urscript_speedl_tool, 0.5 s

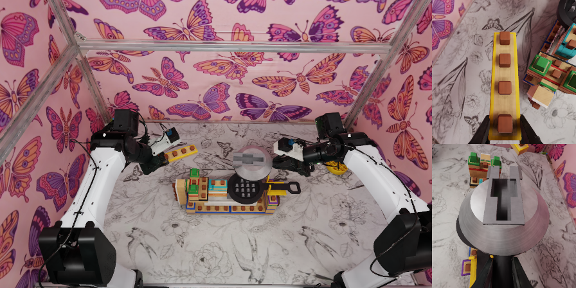R 204 642 458, -76 63 19, 7 -20 98, 23. L -159 649 475, 42 80 42, 49 19 -85, 31. Camera 879, 1 77 64, 100 -1 0

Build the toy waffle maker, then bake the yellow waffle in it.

speedl(in_tool([0.028, -0.048, -0.022, 0.03, 0.02, -0.08]), a=5) # right
rq_move(232) # right
speedl(in_tool([0.092, 0.101, -0.074, -0.26, 0.41, 0.66]), a=5) # left
rq_move(210) # left
